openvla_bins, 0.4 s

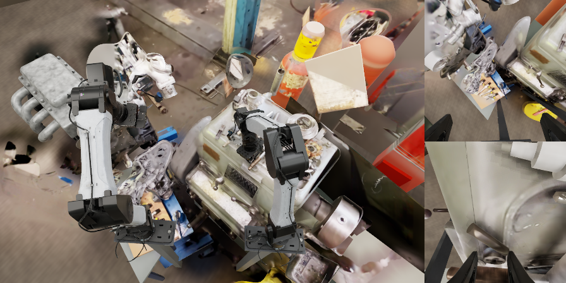R 165 69 1042, 18 59 79, 69 -65 32, 33. L -261 -71 787, 3 9 100, 100 7 -4, 95. Camera 952, 1 -52 -85

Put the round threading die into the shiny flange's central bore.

128 128 128 128 128 128 91 128 128 128 128 128 128 255
